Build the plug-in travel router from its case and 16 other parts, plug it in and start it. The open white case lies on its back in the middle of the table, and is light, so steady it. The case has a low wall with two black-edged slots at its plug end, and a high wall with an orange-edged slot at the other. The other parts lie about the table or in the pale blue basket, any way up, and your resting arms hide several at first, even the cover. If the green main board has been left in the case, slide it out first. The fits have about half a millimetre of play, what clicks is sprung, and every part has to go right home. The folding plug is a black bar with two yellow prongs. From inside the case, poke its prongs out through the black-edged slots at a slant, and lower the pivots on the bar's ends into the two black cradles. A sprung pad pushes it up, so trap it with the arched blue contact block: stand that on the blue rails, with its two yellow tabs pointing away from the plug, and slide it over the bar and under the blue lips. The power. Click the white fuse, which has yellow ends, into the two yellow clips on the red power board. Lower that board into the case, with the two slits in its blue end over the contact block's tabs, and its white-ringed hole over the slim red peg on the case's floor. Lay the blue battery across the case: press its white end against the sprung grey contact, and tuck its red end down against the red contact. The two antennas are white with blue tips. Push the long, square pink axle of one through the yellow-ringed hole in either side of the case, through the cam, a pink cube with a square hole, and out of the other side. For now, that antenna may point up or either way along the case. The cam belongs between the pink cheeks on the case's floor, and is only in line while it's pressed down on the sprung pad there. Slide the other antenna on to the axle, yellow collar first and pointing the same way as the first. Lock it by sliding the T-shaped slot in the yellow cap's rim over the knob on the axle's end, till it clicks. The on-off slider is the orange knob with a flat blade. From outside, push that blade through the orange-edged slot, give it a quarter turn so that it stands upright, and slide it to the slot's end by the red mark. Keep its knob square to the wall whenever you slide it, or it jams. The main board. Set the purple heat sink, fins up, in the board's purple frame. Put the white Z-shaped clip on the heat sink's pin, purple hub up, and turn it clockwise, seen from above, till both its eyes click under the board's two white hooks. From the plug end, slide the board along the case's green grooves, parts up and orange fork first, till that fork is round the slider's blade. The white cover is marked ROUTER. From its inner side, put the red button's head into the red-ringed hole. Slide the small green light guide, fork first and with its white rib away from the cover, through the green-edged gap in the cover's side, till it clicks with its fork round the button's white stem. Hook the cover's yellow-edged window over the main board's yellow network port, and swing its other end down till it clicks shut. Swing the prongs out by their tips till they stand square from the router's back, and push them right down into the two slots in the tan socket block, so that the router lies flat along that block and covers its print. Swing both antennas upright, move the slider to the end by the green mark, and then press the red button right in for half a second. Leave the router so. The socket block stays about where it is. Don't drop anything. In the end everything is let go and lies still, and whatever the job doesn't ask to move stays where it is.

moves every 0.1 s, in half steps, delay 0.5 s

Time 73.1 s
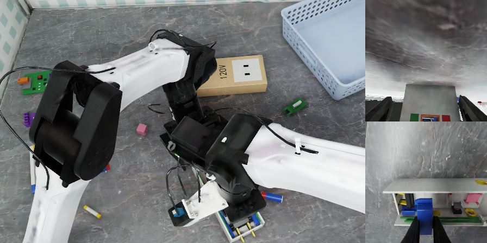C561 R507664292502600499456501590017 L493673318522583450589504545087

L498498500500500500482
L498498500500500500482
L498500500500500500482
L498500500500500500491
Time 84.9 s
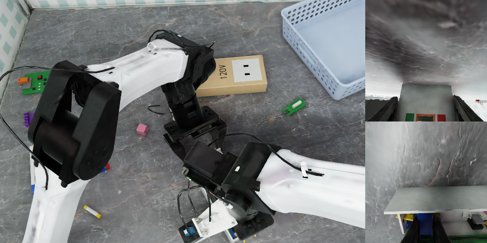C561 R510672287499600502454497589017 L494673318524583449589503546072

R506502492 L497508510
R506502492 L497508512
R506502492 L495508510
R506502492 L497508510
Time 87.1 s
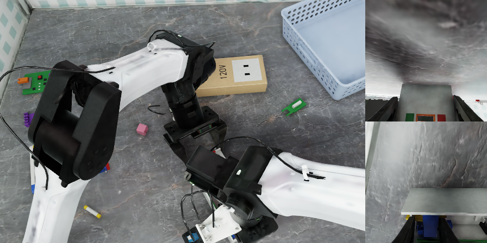C561 R512673284500600498453502588031 L494673318524583449589503546072

R495456510 L502506498
R493454512506500504500 L500506500
R491452515508500506500 L498506502504504504490
R489456515508500506500 L496506504504504504490
R487456517508500506500 L496504504504504504490
R487456521510502505500 L494504506504504504490
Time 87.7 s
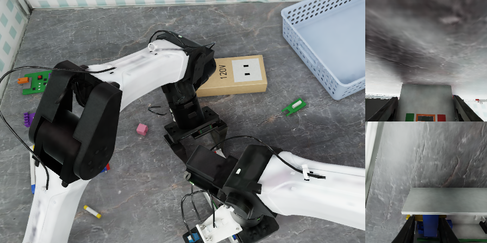C561 R513672283502600496453504588031 L494673317525582448588503547072

R472460540517502513500 L494504506504504504490
R459464552523502519500 L496506506504504504490
R453468557525502523500 L496506506504504504490
R451474559527502523500 L496506506504504504490
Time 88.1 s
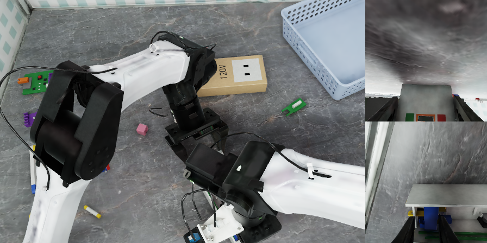C561 R514669281504600493453508588032 L495673317525581447588503547072

R449474559527502523500 L496506506504502504490
R449476559527502523500 L496506506504502504490
R449476561527502523500 L496506506504502504490
R455480556525502521500 L494504506504502504490
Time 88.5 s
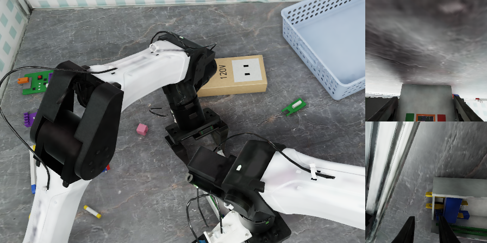C561 R518667278510599488454516587032 L495673317525581447588503547072

R462488546521502517500 L494504506504502504490
R474496533517502513500 L496504506504502504490
R481500523511502509500 L496506506504502504490
R487500515506500506500 L496504506504502504490
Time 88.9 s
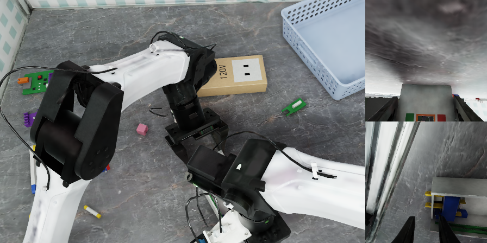C561 R517666278509599489453514587032 L495673317525581447588503547072

R494502506 L494506506504502504490
L494504506504502504490
L494504506504502504490
L494504506504502504490
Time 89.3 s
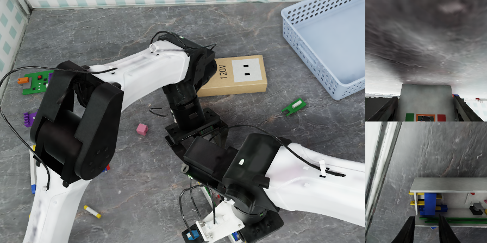C561 R513664283502600497453504588032 L495673317525581447588503547072

R502502496 L494506506504502504490
R502502496 L496504506504502504490
R502502496 L494506506504502504490
R502502498 L494504506504502504490
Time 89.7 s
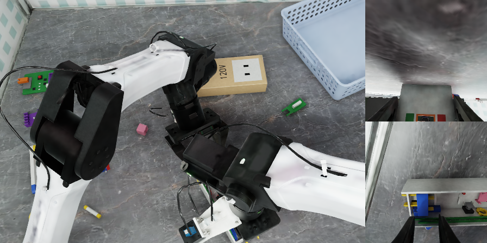C561 R511663285500600500453500588032 L495673317525581447588503547072

R502502498 L494506506504502504490
R502502498 L494504506504502504490
R502502498 L494504506504502504490
R502502498 L490506509504500506516
R502502498 L485506513504498508516
L485504511502496508512
L490484497494490504500
L495478490490490503500
L499474486488490501500
L497458490486492499500
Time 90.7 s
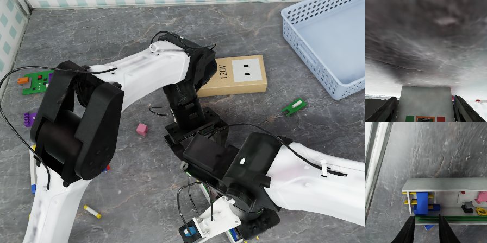C561 R511663285500600500453500588032 L494675318523583450589503546081

L494444498486492499500
L490422505486492499500
L492402500486494497500
L487394487486490499500
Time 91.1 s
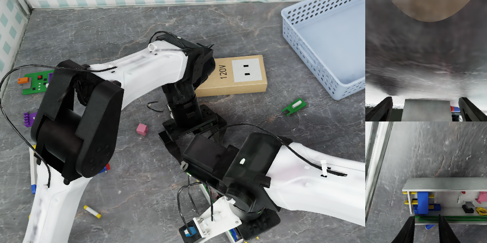C561 R511663285500600500453500588032 L492677322520586454589504546087

L479396475484486503500
L458412472484474509500
L447414483493462512500
L439416487499454514500
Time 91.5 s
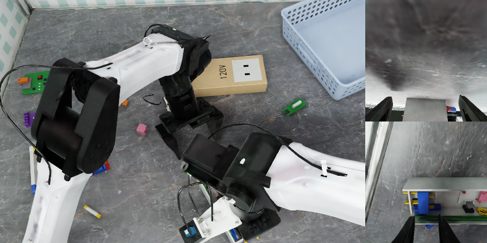C561 R512663285500600500453501588032 L490675327519588456588505548087

L437424489503450516500
L441434491505448516491
L443442491507448516491
L445446491507446514482
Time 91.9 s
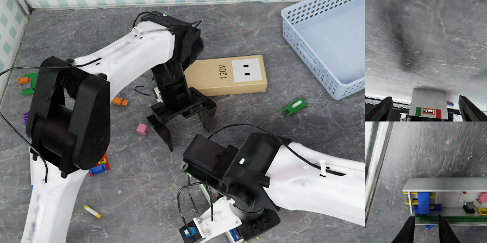C561 R512664285500600499453501588032 L485670329517588456584510553087

L445448491509446514482
L447450489511446511482
L447452485511446511482
L447454483511446511482
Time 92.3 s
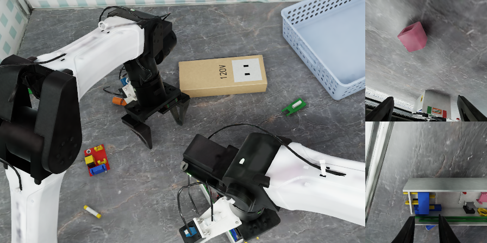C561 R512664285500600499453501588032 L472666330514592463569518570081

L449456483511446509482
L449458481511446509487
L449460477513444509494
L451464475513444509500
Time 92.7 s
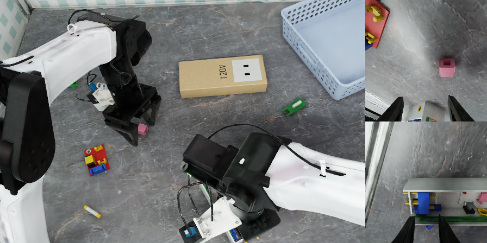C561 R512664285500600499453501588032 L460666330511595471547520586055

L452464472512446507500
L454468472514446507500
L454470470514446507500
L458472470514448505500
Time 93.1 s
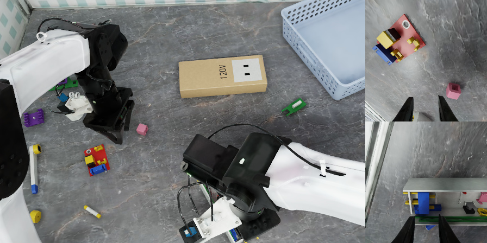C561 R512664285500600499453501588032 L448666329507598480522519596032

L464472472514452503500
L477474475512460501500
L487478479510468497500
L495484480508474496500
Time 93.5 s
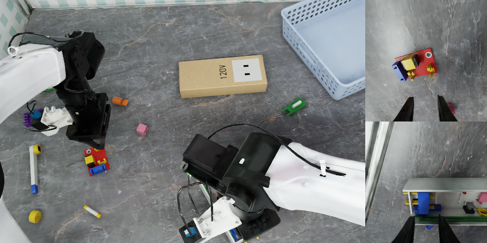C561 R512664285500600499453501588032 L437666327501599487495513599031

L499486480506478494500
L505482482506482494500
L511482485506488492500
L515484485505492490500
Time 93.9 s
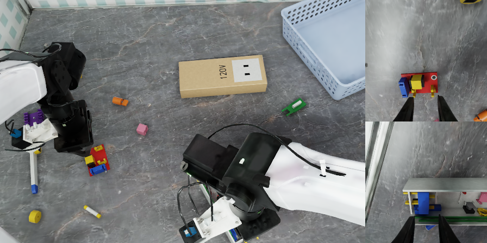C561 R512664285500600499453501588032 L429667324495600493473505596031

L515488485503494488500
L515488485501494488500
L517482487501496488500
L519480485501496488500
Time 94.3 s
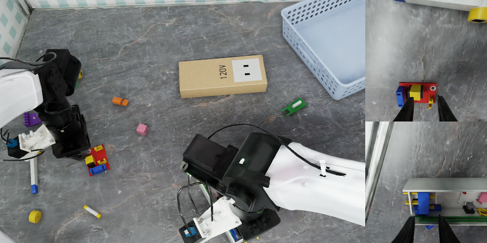C561 R512664285500600499453501588032 L426669323493600495464502593031

L521478483499496488500
L519478481499498488500
L519476483499498488500
L519476483497498488500
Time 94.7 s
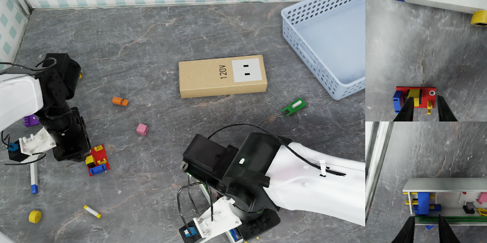C561 R512664285500600499453501588032 L425671323492600497463500593031

L519476483497498488500
L517484483495498490500
L513490489496500494500
L508496494
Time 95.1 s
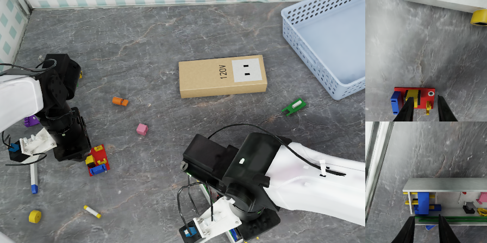C561 R512664285500600499453501588032 L425671323492600498462499593031

L504498500
L502498504
L500498506
L500498508
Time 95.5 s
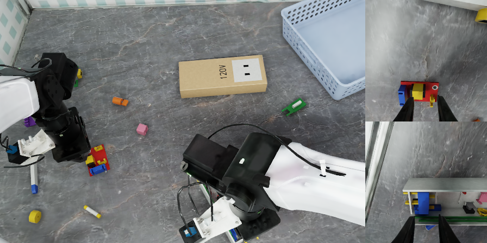C561 R512664285500600499453501588032 L427669321496600498461501592031

L500498506
L500498506
hold
hold
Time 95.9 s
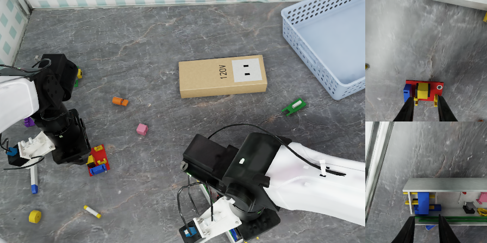C561 R512664285500600499453501588032 L427668320497600496461503592031

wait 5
L500510500
L502516500
L502528500
L500536500
L500540496
L498536494
L498532494
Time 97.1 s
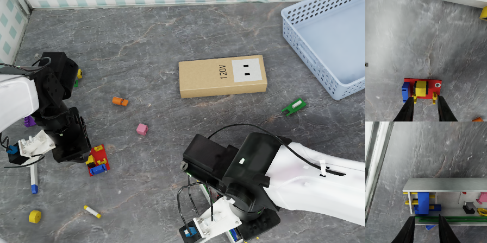C561 R512664285500600499453501588032 L427668321498600497461502592031

L498532492
L497532490
L497532490
L498530492
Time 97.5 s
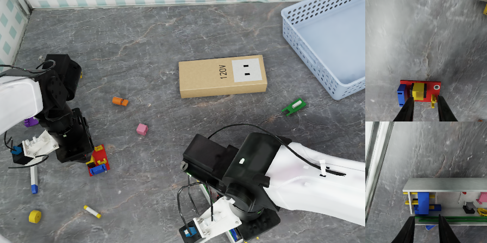C561 R512664285500600499453501588032 L428671322498600498461501592031

L498528492
L498528492
L498528492
L498528492
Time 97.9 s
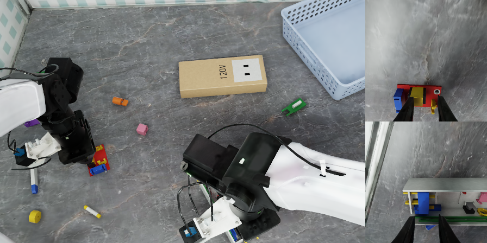C561 R512664285500600499453501588032 L428673322498600498461501592031

L497528490
L497528490
L497528490
L497528490
L497528490
L497528490
L497528490
L497528490
L497528490
R498498502500506500540 L497528490498500500494
R496498506500514500540 L497528490498500500494
R489496515500528500537 L498528492498500500488
R485492521500540500517 L496528494498500502488
R483492525500550500509 L496524496500500502488
R483490525498556498500 L494522502502500502491
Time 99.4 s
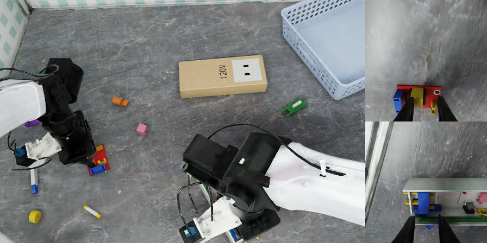C561 R512664285500600499453501588041 L428673322498600498461501592030

R485492525498558498500 L494508504504500502492
R487492525498560498500 L494494506504500502494
R489494525498560498500 L496486502502500502495
R489494525498560496500 L496480498
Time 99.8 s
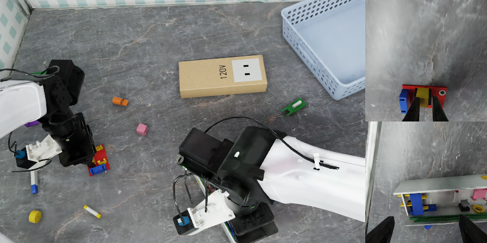C561 R509663288499600500463500593087 L429673320498600496462504592015

R487494525498560496500 L496480498
R487494525498560496500 L496480498
R491494526498562498500 L498480500
R491494526498562498500 L498482500500500500504
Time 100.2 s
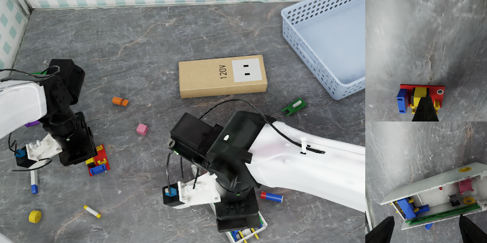C561 R506661292499600500489500599087 L428673321498600497462502592001

R491496526498562498500 L498482500
R489498527498560496500 L498484500
R489498527498560498500 L498490498
R491498526498560498500 L498496498
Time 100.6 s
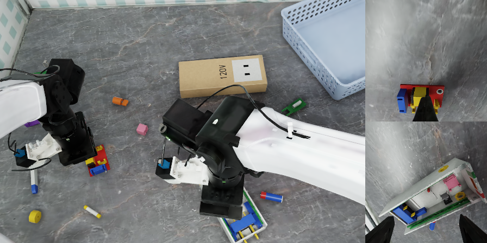C561 R502660297499600500516500599087 L428673321497600497462502592000

R493498526500560498500
R493498526500562498500
R494500528500562496500
R494500528500562496500
